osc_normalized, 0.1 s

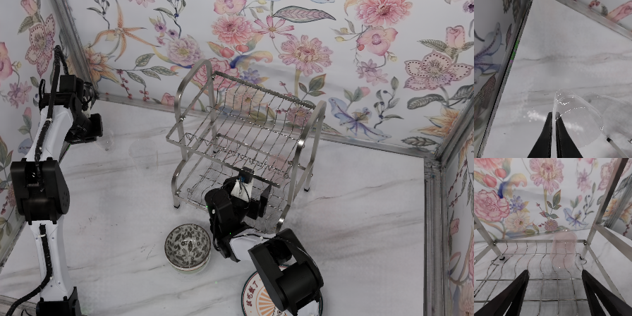R 452 -53 128, 95 -25 -19, -26 -97 1, 77. L 496 435 128, 34 3 -94, 36 -92 11, 6. Camera -251 -175 1204, 58 14 -80, 24 -97 0

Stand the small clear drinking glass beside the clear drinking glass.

[0.001, 0.002, 0.002, 0.000, 0.001, 0.004, -0.67, 0.009, 0.000, -0.030, -0.005, 0.007, 0.006, 0.97]
